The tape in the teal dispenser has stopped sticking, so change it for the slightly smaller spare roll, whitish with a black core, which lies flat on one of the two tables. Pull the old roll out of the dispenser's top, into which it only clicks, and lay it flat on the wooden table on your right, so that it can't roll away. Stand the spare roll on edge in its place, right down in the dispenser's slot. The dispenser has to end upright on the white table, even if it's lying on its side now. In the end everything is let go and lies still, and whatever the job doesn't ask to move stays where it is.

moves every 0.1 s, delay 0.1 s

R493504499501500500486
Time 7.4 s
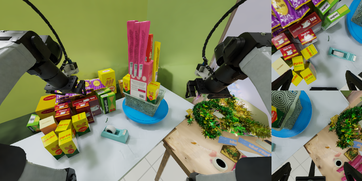C534 R569564336502589546600500495093 L431566342503590544600498497093

R486507499501501500486
R468515497503502500492
R455518497507504499500
R444523496509507499500
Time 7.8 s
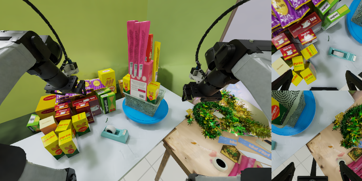C534 R561570335500590544600500499080 L431566342503590544600498497093

R442523499512511499500
R443524503513515500500
R444525505514518500500
R445524507514519501500
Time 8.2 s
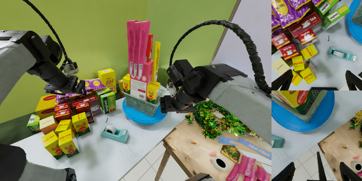C534 R538581331501588547600497502080 L431566342503590544600498497093

R444523507515519502500
R443525508515519502500
R441526506515518502500
R440526506515517503500
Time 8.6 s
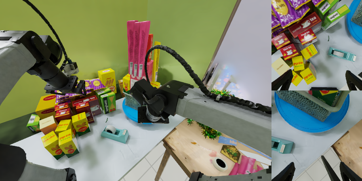C534 R517592330507584553600494495080 L431566342503590544600498497093

R439526505515516503500
R438524504515515504500
R434520505516514505500
R432518504516513505500
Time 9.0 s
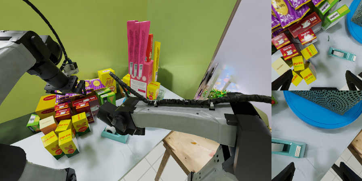C534 R496606328515580558599492486080 L431566342503590544600498497093

R433519503515512504500
R437520501514511503500
R441521500513510502500
R457515500511509500500
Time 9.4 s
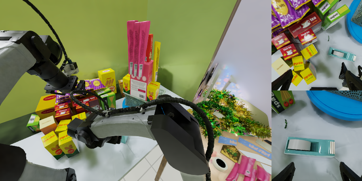C534 R471616328517574565597497478080 L431566342503590544600498497093

R470510500510507498500
R489501501508505497500
R500495502506504497500
R506493502505502496500
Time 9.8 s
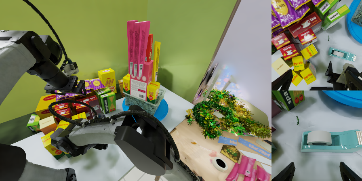C534 R459621328519571568596501472080 L431566342503590544600498497093

R505493502505501496500
R504494502504501496500
R504494502504501496500
R503496502503500497500
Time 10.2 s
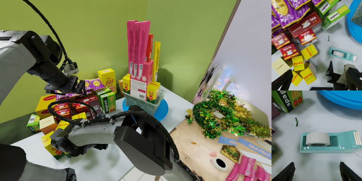C534 R460620328521570569596501470080 L431566342503590544600498497093

R503499501502500497500
R502501500
R501502499
hold
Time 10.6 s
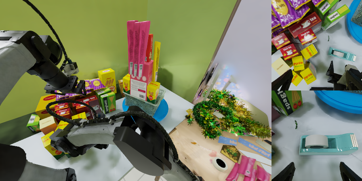C534 R461620329523567570595499470080 L431566342503590544600498497093

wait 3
R501504509
R502509517
R504515523
R506519525
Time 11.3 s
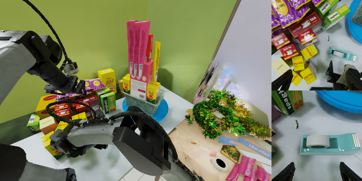C534 R460620330522567571596500471080 L431566342503590544600498497093

R508520523
R505518518
R503515514
R502513511
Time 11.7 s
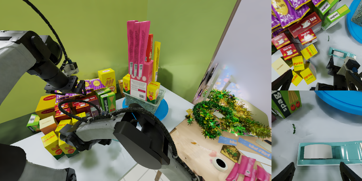C534 R462624336522567571595500470080 L431566342503590544600498497093

R503513511
R505513510
R506514510
R506514510
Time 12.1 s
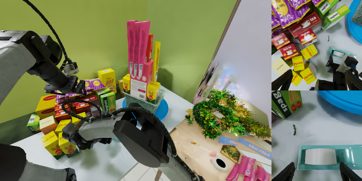C534 R462626338521567571595501470080 L431566342503590544600498497093

R506512508
R505510506
R505508504
R504507504
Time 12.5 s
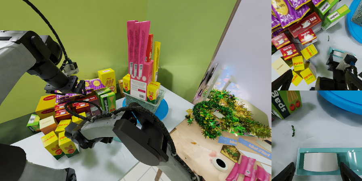C534 R462628340521567571595501470080 L431566342503590544600498497093

R505507503
R505507503
R505507503
R502504502
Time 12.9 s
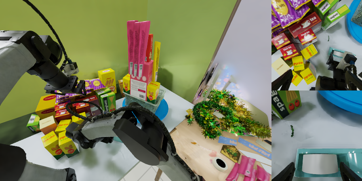C534 R463629340522567571596500471080 L431566342503590544600498497093

R500503500
hold
hold
hold
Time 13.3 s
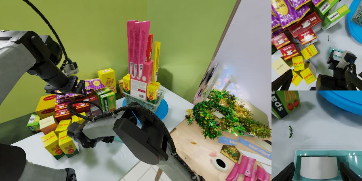C534 R463629341522567571596499471080 L431566342503590544600498497093

R500501499500500500460
R500501499500500500460
R500501499499500500460
R499500499500500501460
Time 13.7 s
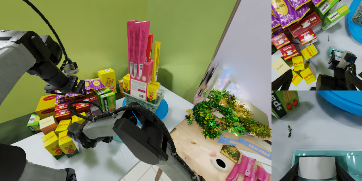C534 R464629341523567571596498471061 L431566342503590544600498497093

R499501499500500501460
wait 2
R500498500
R500495500
R500484500
R499473499
R498460500
R498449500
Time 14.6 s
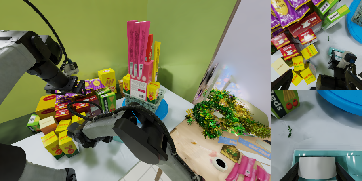C534 R464629341523567570596498471061 L431566342503590544600498497093

R499451501
R501457500
R502467500
R501472500
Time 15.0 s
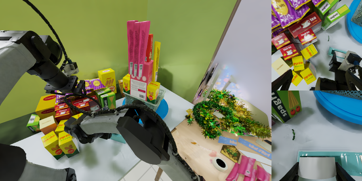C534 R464622341524568570596496471061 L431566342503590544600498497093

R499474501502500503490
R498474502502500504490
R497474502502500504490
R497474502502500504490
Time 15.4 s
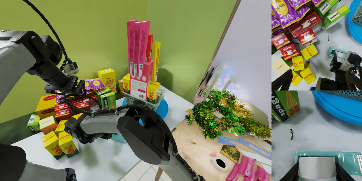C534 R464622340525568569596495471061 L431566342503590544600498497093

R497476502502500504490
R499483501502500503490
R500493500
hold
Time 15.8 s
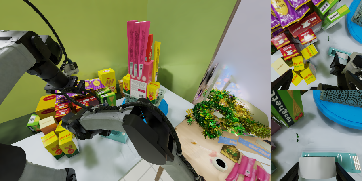C534 R463615341522568570596500471061 L431566342503590544600498497093

R501504501
R501504501
R500504501
R500503501
R500503501
R500503501
R500503500
R500503500
R500503501
R508502500498499498490
R516500498495497498490
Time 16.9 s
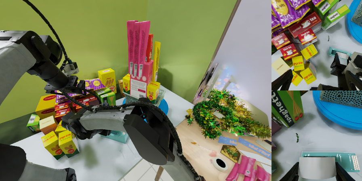C534 R463615341522568570596500471061 L431566342503590544600498497093

R535495493489492497490
R551485490483489498490
R561474488478486500490
R563472487475483501490
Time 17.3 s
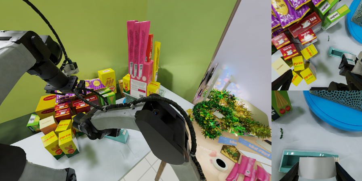C534 R477615338524573564597489477061 L431566342503590544600498497093

R564479483472480499490
R565487479470478498490
R566491475469477496490
R567494472468475496490
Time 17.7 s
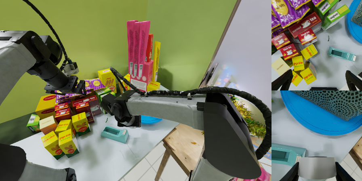C534 R501606337517586548599485491061 L431566342503590544600498497093

R567502470467474496490
R566510470467474497490
R565521468466474497490
R562528469467473498490
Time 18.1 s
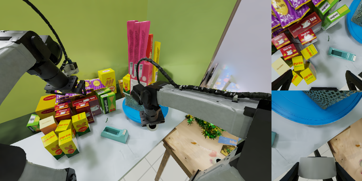C534 R526606332517595524597480511061 L431566342503590544600498497093

R560531470467472500490
R559530472469472501490
R559529474470473502490
R559531475469473502490
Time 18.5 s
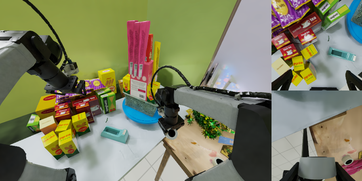C534 R550615326520598498593482533061 L431566342503590544600498497093

R554533477471475502490
R551533480474476502490
R535534485481480502490
R522535490487484503490
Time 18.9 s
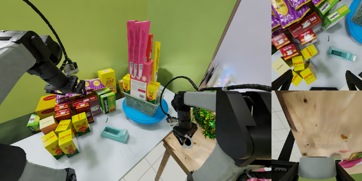C534 R569625319523594474585493552061 L431566342503590544600498497093

R508530495493489503490
R501525498497493504490
R497516499499497504490
R496510497499499504490
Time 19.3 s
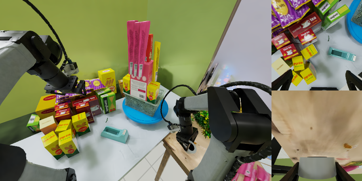C534 R574634318527591470579497562061 L431566342503590544600498497093

R496506495498500504490
R496504493498500504490
R495504492497500504522
R495503491496500504522
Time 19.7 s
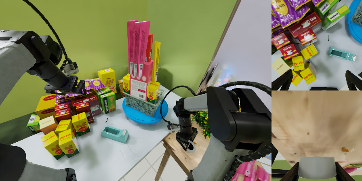C534 R574635319527592472578496563062 L431566342503590544600498497093

R495503491497501504520
R495502492497501503500
R495502493497501503500
R496501496498500503500
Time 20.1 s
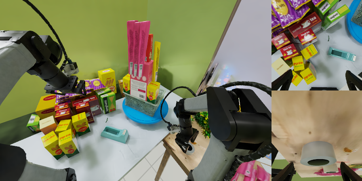C534 R574636318527592471578497563082 L431566342503590544600498497093

R496494497
R498487498
R505475496501501501500
R511464497505502502500
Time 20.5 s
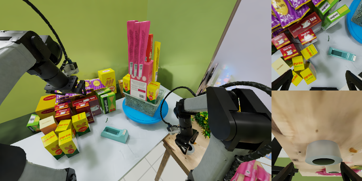C534 R573635316524591467578502563082 L431566342503590544600498497093

R529463492511505505500
R542468485515506508500
R556480476518506511500
R559490472519504512500
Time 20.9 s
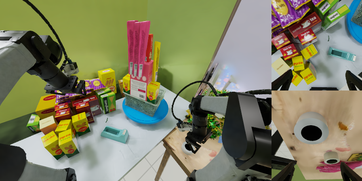C534 R583626311516596475585500553082 L431566342503590544600498497093

R555496478520500512500
R550497488520497510500
R535496499517494506500
R525494508514492502500
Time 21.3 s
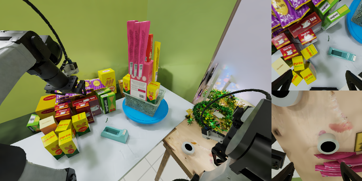C534 R600625298500599488591505541082 L431566342503590544600498497093

R515494514511492499500
R510494513508495498500
R510494511506497497500
R510494510505499497500
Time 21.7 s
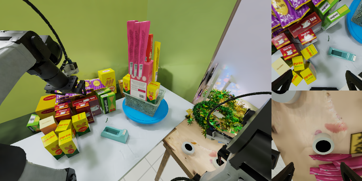C534 R602625298497600495588505547082 L431566342503590544600498497093

R510494510504499496500
R510494509504500496500
R509495508503500496500
R505497505502500498500
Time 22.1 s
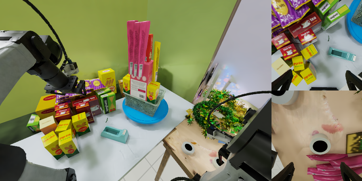C534 R604624300498600498588503548082 L431566342503590544600498497093

R503499503
hold
hold
hold
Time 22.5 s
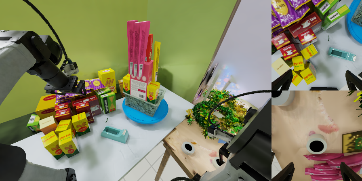C534 R605624301500600499588501548082 L431566342503590544600498497093

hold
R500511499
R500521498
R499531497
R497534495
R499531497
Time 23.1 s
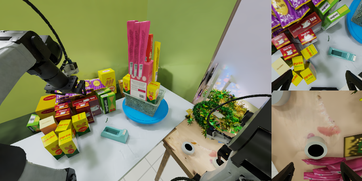C534 R605629301499600499588501548082 L431566342503590544600498497093

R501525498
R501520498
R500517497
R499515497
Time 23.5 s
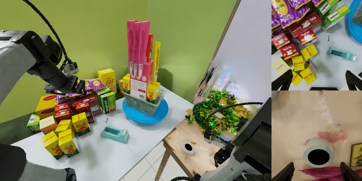C534 R606636301500600499588500548082 L431566342503590544600498497093

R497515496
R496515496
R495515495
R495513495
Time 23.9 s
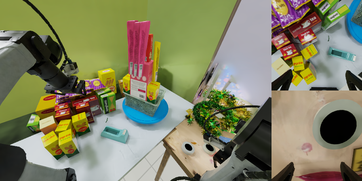C534 R606639301501600500588499548082 L431566342503590544600498497093

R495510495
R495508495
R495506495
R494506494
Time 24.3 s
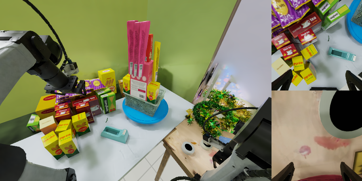C534 R607640301501600500588498548082 L431566342503590544600498497093

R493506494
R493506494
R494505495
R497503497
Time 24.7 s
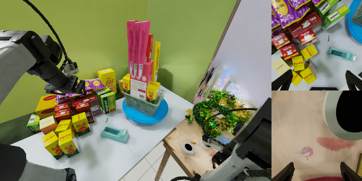C534 R606642301500600500588500548082 L431566342503590544600498497093

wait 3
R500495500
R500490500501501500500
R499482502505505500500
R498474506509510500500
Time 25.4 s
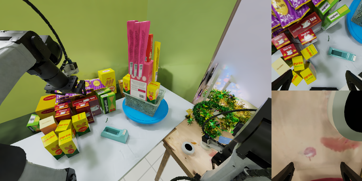C534 R605642300499600499588501547082 L431566342503590544600498497093

R498470511517518499500
R496471515522524500500
R493476517525528502500
R491481520527530503500
